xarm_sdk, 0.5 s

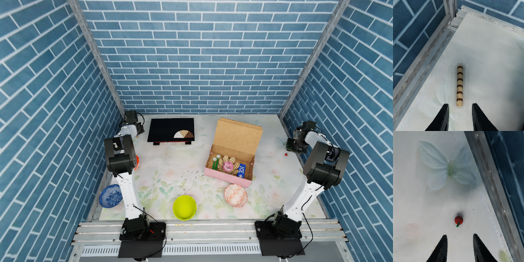R 404 -500 68, 31 -13 -94, -35 -94 1, 32. L 554 455 69, 57 31 -76, 49 -87 0, 29. Camera -135 77 889, 64 -2 -77, -1 -100 1
right.set_servo_cartesian([403.6, -500.0, 68.0, 179.3, -19.4, -20.2])
right.set_gripper_position(292)
left.set_servo_cartesian([553.7, 454.9, 68.7, -180.0, -40.3, 29.0])
left.set_gripper_position(270)

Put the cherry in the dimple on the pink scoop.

right.set_servo_cartesian([400.7, -496.8, 36.1, 180.8, -19.0, -20.6])
right.set_gripper_position(295)
left.set_servo_cartesian([567.4, 460.9, 46.4, -180.6, -40.4, 26.5])
